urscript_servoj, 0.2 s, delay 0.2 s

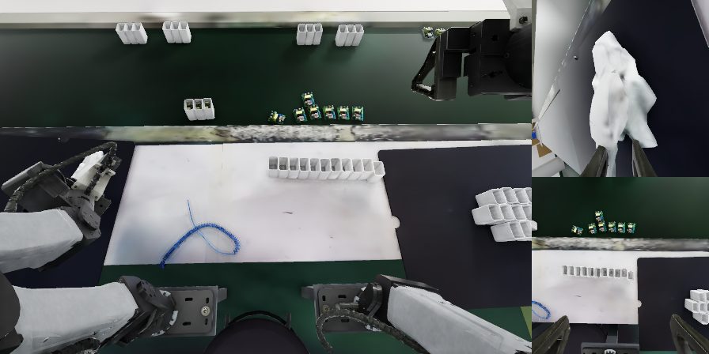R joints -12 77 98 -85 -7 -11, 271 -237 354, 46 3 -89, 2 -100 -2, 93. L joints 39 90 17 30 -4 73, 245 413 51, 52 51 -68, -32 -63 -71, 23. Camera 50 4 602, 37 -1 -93, -2 -100 1
servoj([-0.2099, 1.3381, 1.7045, -1.4774, -0.1218, -0.1968]) # right
rq_move(0) # right
servoj([0.6783, 1.5728, 0.2944, 0.5229, -0.0649, 1.2826]) # left
rq_move(191) # left

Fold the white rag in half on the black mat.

servoj([0.6492, 1.4540, 0.2678, 0.4105, -0.0778, 1.2561]) # left
rq_move(189) # left
